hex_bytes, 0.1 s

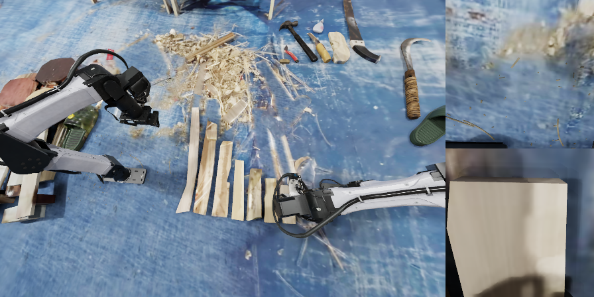R 242 702 -6, 0 100 -2, 100 0 -9, 57. L -342 565 308, -2 100 -1, 100 2 -8, 90. Camera 716, -4 94 33, 100 4 0

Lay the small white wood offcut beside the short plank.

800800800800800800449800800800800800800005
